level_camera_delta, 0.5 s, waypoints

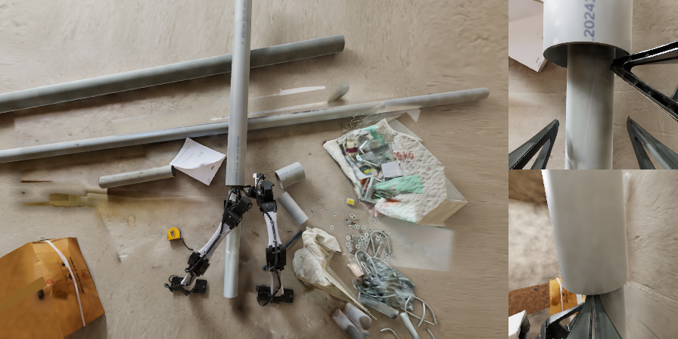R -65 1331 201, -82 41 39, 42 90 -5, 0. L -101 1340 128, -8 86 50, 99 10 -1, 91. Camera 1459, 0 97 23, 100 0 0

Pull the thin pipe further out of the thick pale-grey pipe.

R500500500500500500500 L498527499494501501501
